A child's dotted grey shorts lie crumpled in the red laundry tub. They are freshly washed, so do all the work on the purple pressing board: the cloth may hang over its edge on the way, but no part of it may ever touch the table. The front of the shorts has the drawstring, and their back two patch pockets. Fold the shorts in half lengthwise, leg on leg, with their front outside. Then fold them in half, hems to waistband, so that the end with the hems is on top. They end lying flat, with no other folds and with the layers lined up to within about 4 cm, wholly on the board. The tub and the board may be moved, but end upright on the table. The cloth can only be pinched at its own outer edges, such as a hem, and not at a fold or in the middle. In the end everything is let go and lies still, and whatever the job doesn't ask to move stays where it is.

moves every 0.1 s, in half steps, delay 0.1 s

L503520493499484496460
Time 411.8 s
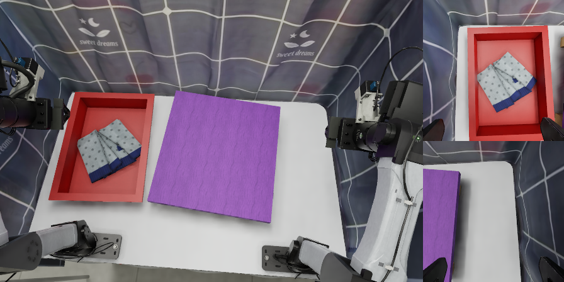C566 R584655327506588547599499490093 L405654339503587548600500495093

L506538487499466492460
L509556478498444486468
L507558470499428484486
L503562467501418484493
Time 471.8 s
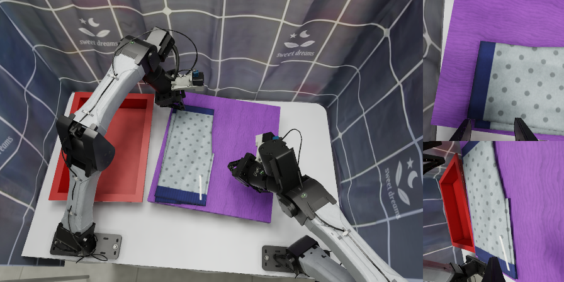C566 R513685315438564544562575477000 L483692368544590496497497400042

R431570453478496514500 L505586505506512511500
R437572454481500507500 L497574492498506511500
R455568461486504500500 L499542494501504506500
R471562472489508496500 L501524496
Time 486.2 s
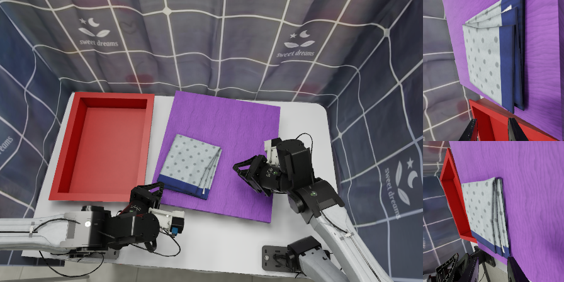C566 R521687314432563538554578468030 L469690303539560570479580443030

R521476505500492500500 L462420551445480452500
R521480505500492500500 L466432563450488458500
R517486503500492500500 L483452554460502468500
R512490500500492500500 L502464536472516476500
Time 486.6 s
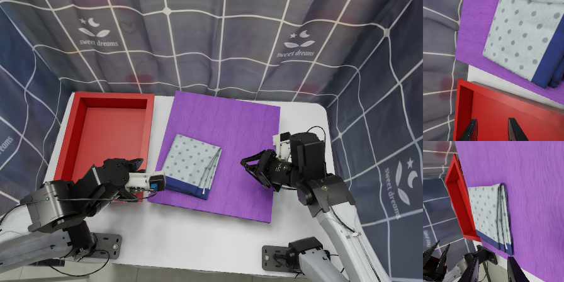C566 R525681315432563538554578469030 L457678316537568564512565425030

R506498497498494500500 L522472510483524483500
R502504498 L528482495490522489500
R499508496 L525482490494518491500
R499510496 L517478495499512492500
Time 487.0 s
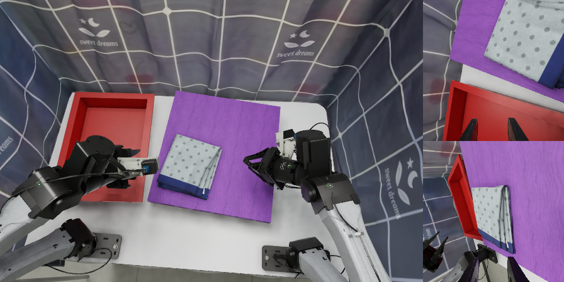C566 R526679316431562538554579471030 L457678319544571555512556418030

R499510496 L514478498499510494500
R499510496 L512476498501508494500
R500508498 L510482500499506496500
R500506498 L506490499
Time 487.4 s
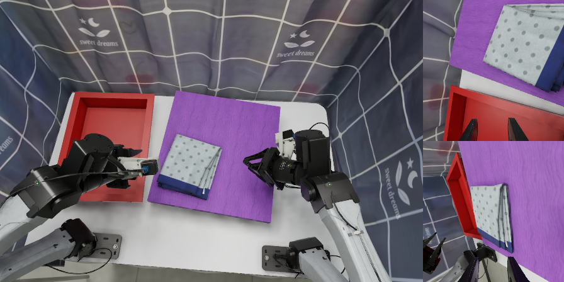C566 R526680315431562536555578470030 L458676319547571553511555417030

L502496500
hold
hold
hold
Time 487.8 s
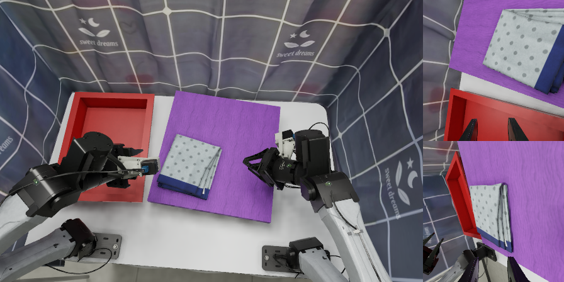C566 R526680315431562536555578470030 L459675319548571552510554417030

hold
hold
hold
hold
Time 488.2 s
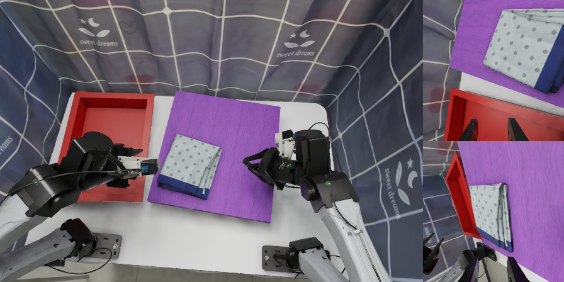C566 R526680315431562536555578470030 L459675319548571552510554417030

hold
hold
hold
hold
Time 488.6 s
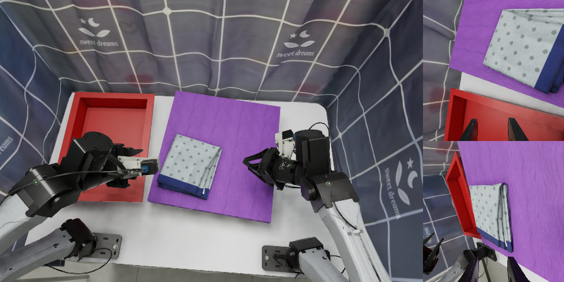C566 R526680315431562536555578470030 L459675319548571552510554417030

hold
hold
hold
hold
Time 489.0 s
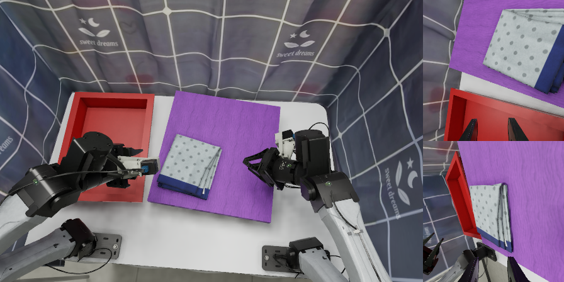C566 R526680315431562536555578470030 L459675319548571552510554417030

done
